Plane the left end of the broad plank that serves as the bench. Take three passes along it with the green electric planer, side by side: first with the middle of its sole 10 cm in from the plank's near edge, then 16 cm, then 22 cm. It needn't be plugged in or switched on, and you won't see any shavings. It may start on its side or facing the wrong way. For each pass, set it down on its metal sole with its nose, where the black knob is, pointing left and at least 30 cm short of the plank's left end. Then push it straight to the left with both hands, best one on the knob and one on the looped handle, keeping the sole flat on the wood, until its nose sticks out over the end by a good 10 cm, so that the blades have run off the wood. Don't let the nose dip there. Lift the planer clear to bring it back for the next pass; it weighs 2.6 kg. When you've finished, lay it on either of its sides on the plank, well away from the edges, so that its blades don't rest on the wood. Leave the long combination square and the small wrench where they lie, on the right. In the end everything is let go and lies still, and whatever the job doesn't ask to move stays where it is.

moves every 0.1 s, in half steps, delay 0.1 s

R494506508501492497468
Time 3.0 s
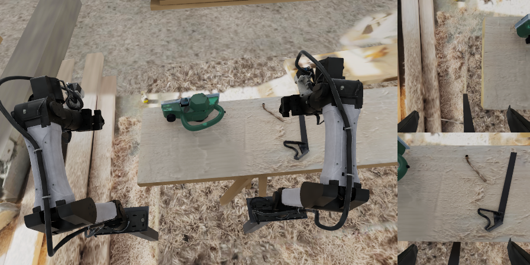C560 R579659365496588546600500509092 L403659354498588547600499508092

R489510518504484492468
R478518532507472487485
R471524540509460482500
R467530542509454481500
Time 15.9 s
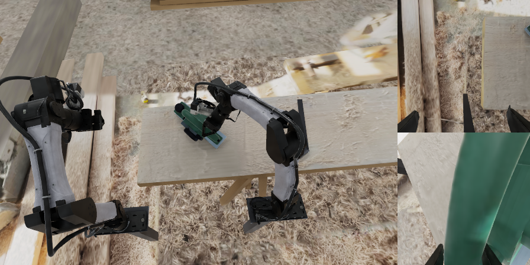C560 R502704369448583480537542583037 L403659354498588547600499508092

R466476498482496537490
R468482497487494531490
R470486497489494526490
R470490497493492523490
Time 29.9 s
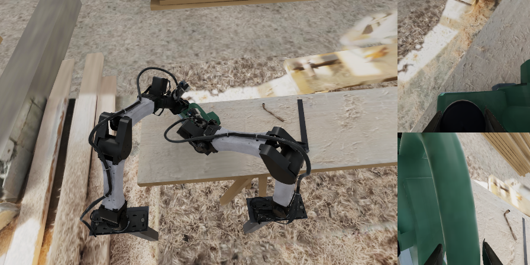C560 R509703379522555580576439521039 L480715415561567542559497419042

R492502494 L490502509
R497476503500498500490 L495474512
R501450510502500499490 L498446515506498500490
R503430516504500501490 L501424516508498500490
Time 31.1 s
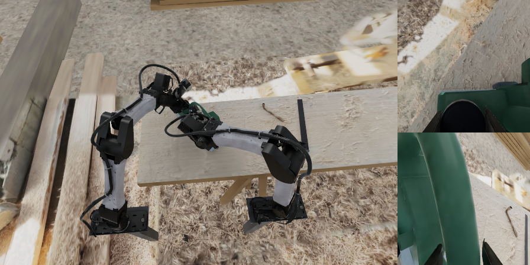C560 R511702379523561576577441524038 L480714415556573539561496421042

R503392524525502499490 L515378522524506484490
R503392522525502499490 L515378522524506482490
R503392522527502498490 L515378522526506482490
R503394522527502498490 L515378522526506482490
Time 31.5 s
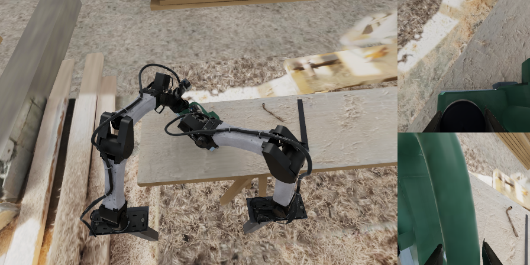C560 R511702380523561576577441524038 L480714415555574538561496421042

R503394522527502498490 L515378522526506482490
R503394522527502498490 L515378522526506482490
R503394522527502498490 L515378522526506482490
R503394522527502498490 L515378522526506484490
R503398522527502500490 L515380522526506484490
R502404520528504502490 L515382522527508485490
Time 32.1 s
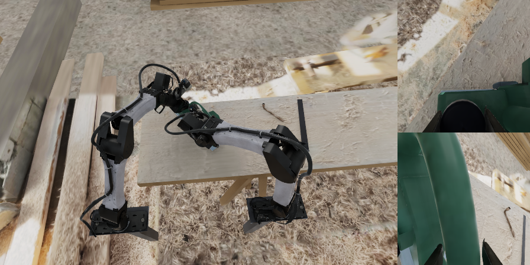C560 R511700380523562575575440526038 L480714415556574538562494422042

R504410520528506504490 L515382522529508485490
R503414518528506504490 L515384521529510487490
R503416518528506504490 L515386521529510487490
R503416516529508506490 L513386521529510487490
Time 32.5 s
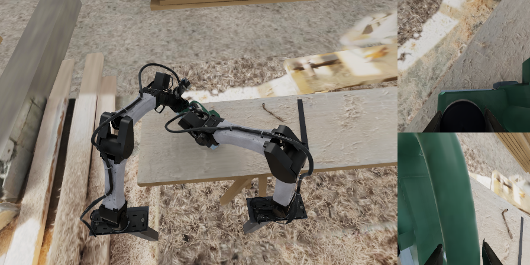C560 R511700381523562575575439527038 L480714415556574538563493422042

R506408521529508506490 L514382519529510487490
R510402524529508506490 L515380516529510487490
R510398526529508506490 L517376514529510487490
R511396528529508506490 L517376514530512489490
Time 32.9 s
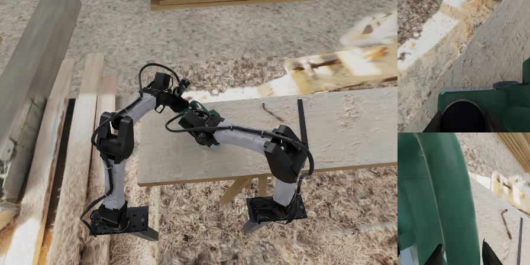C560 R511699381523562575574439528038 L480714415556574538563492423042

R511394528530508508490 L516374512532512488490
R511392528530510510490 L516370512532512490490
R513388529532510509490 L516368512534514489490
R513390527533512511490 L514368512534514489490
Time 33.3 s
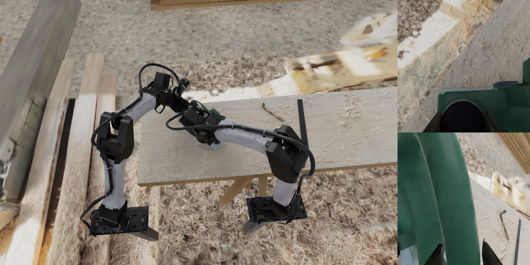C560 R512698381522563574572438531038 L480714414556574538564490424042

R511392528533512511490 L514368512537514491490
R510392526535512510490 L514368512537516491490
R510394526535512512490 L512368513537516491490
R510394526535514512490 L513368515537516493490
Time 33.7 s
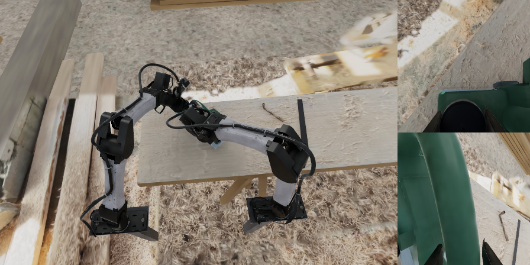C560 R512698382522563574572438532038 L481714414556574538565489425042

R510396526535514512490 L513368515537516493490
R510396526535514512490 L513368515537516493490
R510396526535514512490 L513368515537516493490
R510396526535514512490 L513368515537516493490
R510396526535514510490 L514372512537516491490
R510402524533512511490 L513382509535514491490
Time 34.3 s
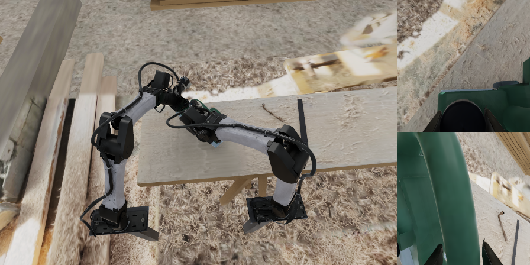C560 R512695382522561576572438529038 L481710416557572540565491424042

R508412520531512511490 L511396503531514492490
R510426518526512511490 L511414501525514494490
R507434517524512509490 L510428499522514497490
R507438517524512509490 L510432497522514497490
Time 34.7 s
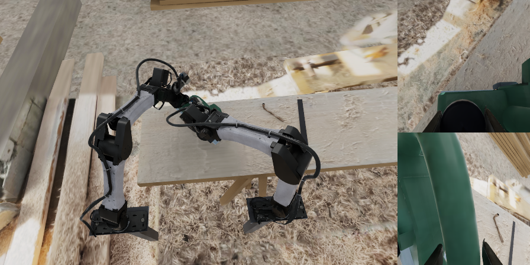C560 R512692383522560577573437528038 L481706417557570542565493424042

R507438517524512509490 L510432499522514497490
R511440515524510509490 L511432495522512497490
R515440514524508511490 L511434495522508497490
R524444509524502511490 L511436488522500497490
R532450503523496514490 L513444481520492498490
R546460488521486512490 L517462459514478498490
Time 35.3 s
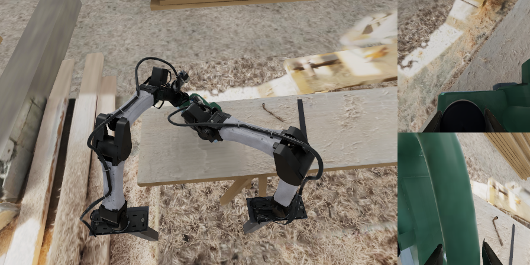C560 R513690384518557580574438527038 L481702418557567549566498425042

R556474477516476512490 L516484445506466498490
R560482471513468509490 L515500435501454497490
R558486472511464509490 L509504434499446498490
R554484473511458509490 L502500432502440499490
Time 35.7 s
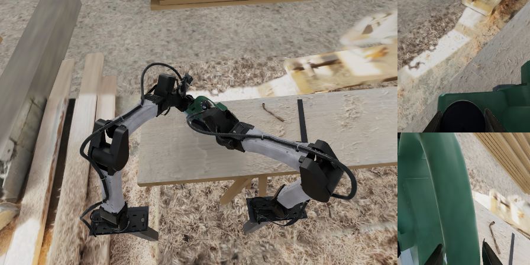C560 R524690379503554584570439536038 L488701408550565558576499435042

R551480474512454511490 L496494432504434501490
R542476474511452509490 L493488429508432500490
R537474476511450509490 L487486431510430499490
R512476486512458511490 L473486452511438501490
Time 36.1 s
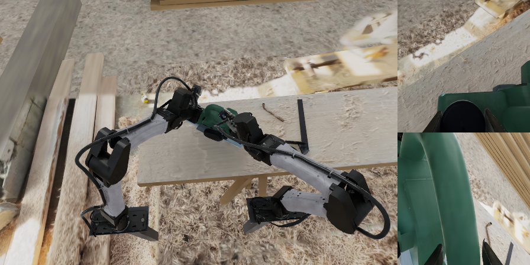C560 R538690373486553583561439550038 L496701395538564566587499451042

R506476486512456511490 L471488453511438501490
R507478483510452512490 L473488446513436502490
R500478481510454514490 L466488452513438502490
R497478478510450514490 L467488447516436504490
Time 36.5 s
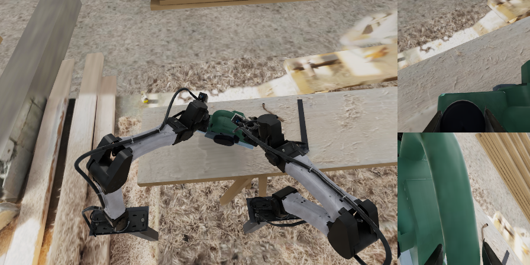C560 R546689370474553581553437557038 L503701385528564572594499465042

R497478478510446514490 L466484445518434505490
R490476480511448515490 L462480453520436504490
R492470480514446517490 L471472459525438507490
R498466480514444519490 L479468460530438508490
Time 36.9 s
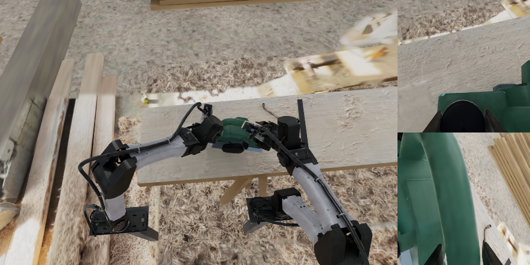C560 R551690365460553575543439567038 L506702373515565574598499481042

R499466482516448518490 L482470470531442507490
R499464482516446518490 L489476470533444506490
R499458482519444521490 L491468469538442507490
R487448493523448520490 L482462489542448506490
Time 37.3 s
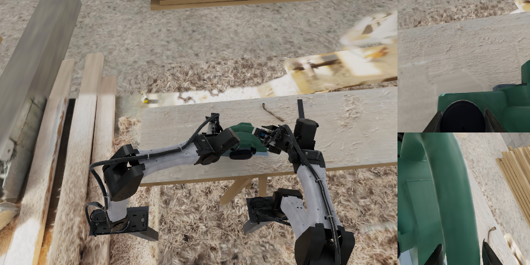C560 R558692360449554567536443574038 L512702361503568573600502493042

R480458502527454521490 L476476505547452504490
R475470506529456525490 L471488515550458506490
R470496503522462529490 L464510519545462511490
R463518503516466531490 L457530522541468512490
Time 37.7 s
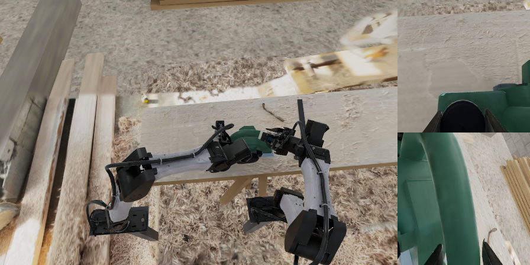C560 R562694360445553565527438574038 L516706357498565576600500503042

R462536491502476533490 L450546520533474519490
R462546480489480533490 L443554511525478526490
R459536477486482536490 L437542507523480528490
R459532477484484536490 L433540508524480530490
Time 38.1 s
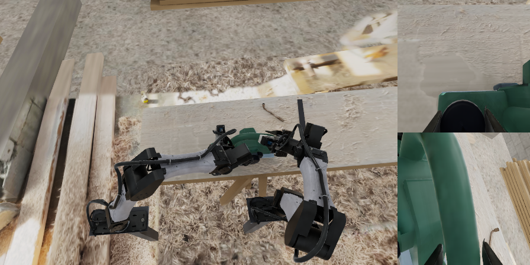C560 R563702360446555564526438574038 L517714357498568573600498504042

R457528478486484536490 L428536510527480533490
R457530476484486536490 L426540510528480535490
R458538473482486535490 L423548509524482537490
R458540473480486536490 L423550509524482537490
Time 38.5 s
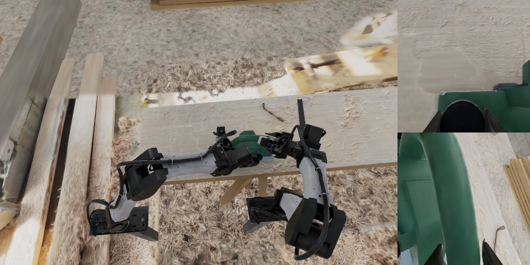C560 R563703360446555564526439575038 L517715357498568573600499504042

R458544471478488536490 L423556507522482537490
R459548469475488535490 L420562506520482538490
R458554465473488535490 L420568504518482538490
R460560464471490534490 L419572502517482541490
R459564462471490534490 L416578501517482541490
R458566460469490535490 L416578501517484541490
R458566460469492535490 L416578501515484541490
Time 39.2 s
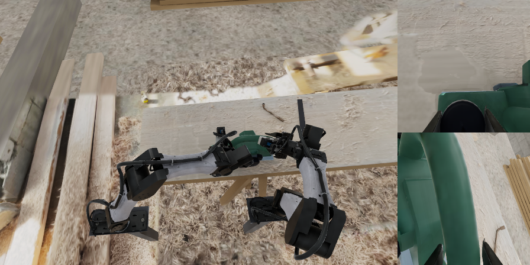C560 R563703360446555564526439575038 L517715357497568573600499504042

R460564460469492535490 L416578501515484541490
R460564460469492535490 L416578501515484541490
R458564460469492535490 L416578501515484541490
R458564460469492535490 L416578501515484541490
R460566460469492535490 L416578501515484541490
R460564460469492535490 L418578500515484541490
R458564460469492535490 L421574501512486538490
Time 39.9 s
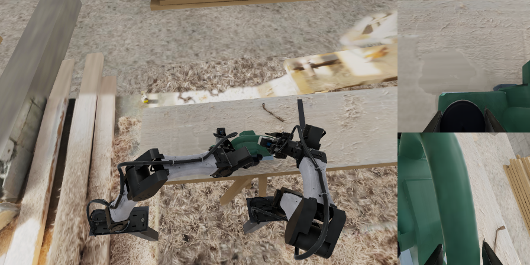C560 R563703360446555564526439574038 L517715357496564577600500506042

R460564460469492535490 L427572500505488536490
R460566460469492535490 L427574500502488535490
R460566460469492535490 L427574500500490535490
R460564460469492535490 L427572500500490535490
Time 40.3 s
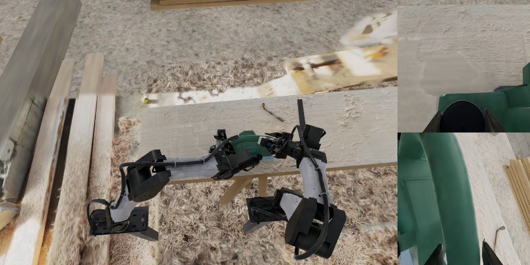C560 R563703360446555564526438574038 L517715356495563578600500506042

R460564460469492535490 L427574500500490535490
R460564460469492535490 L427574500500490535490
R460566460469492535490 L427574500500490535490
R460564460469492535490 L427574500500490535490
R461560462470492532490 L427574500500490535490
R461560462470492532490 L427574500500490535490
R463560461470492532490 L427574500500490535490
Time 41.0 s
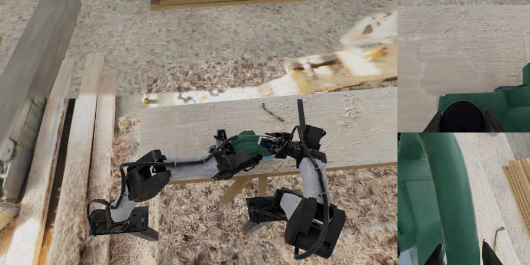C560 R563703360445554564526438574038 L517715356495562578600500506042

R460546466475490533504 L439546504504488526490
R455534470478488532500 L449516510508488519490
R456528472481488533500 L454504512511488515490
R449518476483486533500 L459476517514488506490
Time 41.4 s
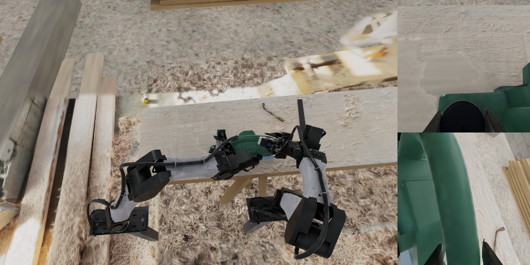C560 R563703360445554564526438574038 L517715356495562578600500507042

R440506481485484534500 L465448521520488498490
R438504482487484533500 L465438523522488495490
R424506477485482532500 L448442520520488498490
R414510472485482532500 L434444518520488498490
R399512471483482533500 L417444517519488500490
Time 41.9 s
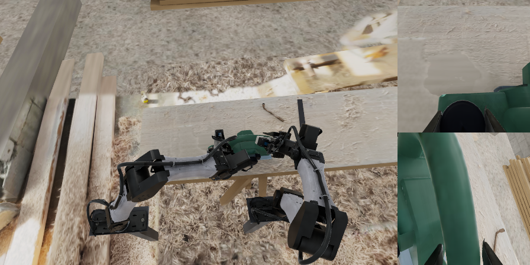C560 R559703361447555564525438574038 L513715356494562578600500508042

R393516466480482531500 L409446516519490500490
R391518465479484527500 L405446517519490500490
R391520465477484526500 L403448517520490502490
R393522466478486524500 L401448518520490502490
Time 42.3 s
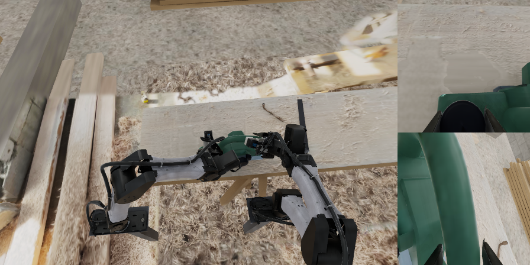C560 R548703360446555564524437574038 L502715355494563577600499509042

R395524465477486522500 L402450520520490504490
R397524465477488522500 L401450518520490504490
R400526466477488520500 L402450520520490504490
R400528468476488518500 L400452521520490504490
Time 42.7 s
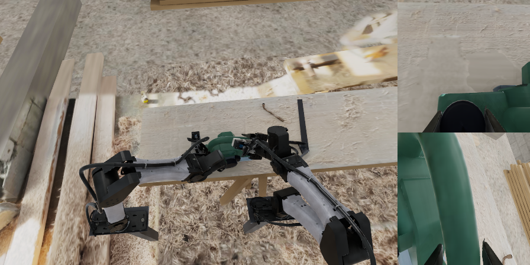C560 R536703359446554564524437574038 L490715354494564577600499509042

R402528467476488516500 L400452521520490504490
R404528467475488514500 L399454519523488506490
R405528469476490511500 L398454517523488506490
R403530471476490510490 L397454517523486506490
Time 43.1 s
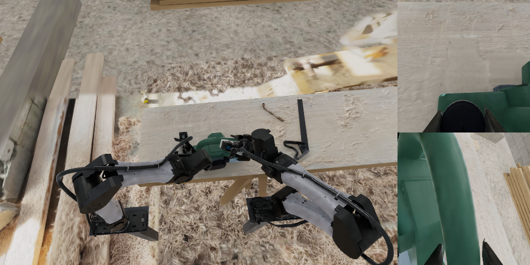C560 R525703358445553564524437574038 L479715353495565576600499508042

R404530473476492510490 L395456518521486506490
R406530475478492509504 L395456518521486506490
R408530474477492507500 L395458518521486506490
R408530474477492507500 L397458517523484506490
